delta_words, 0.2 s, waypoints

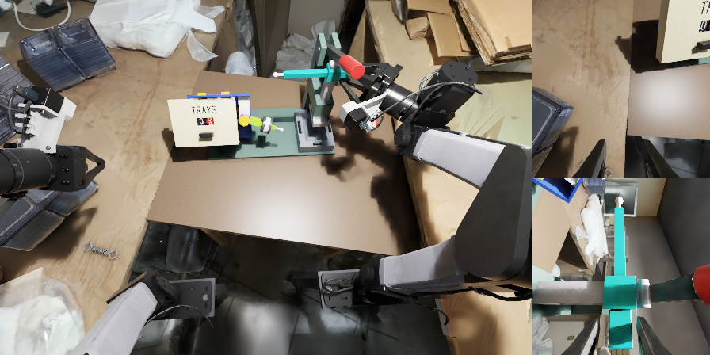R 186 360 410, -77 1 64, -1 -100 1, 35. L -319 371 192, 4 85 53, 100 0 -7, 33. Camera 599, 1 91 41, 100 -1 0

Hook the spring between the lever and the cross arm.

R right 11 down 2 near 10 tipnear 1 ccw 1 tipleft 1 open 1 L left 16 down 16 near 7 tipnear 3 ccw 9 tipright 2 close 1
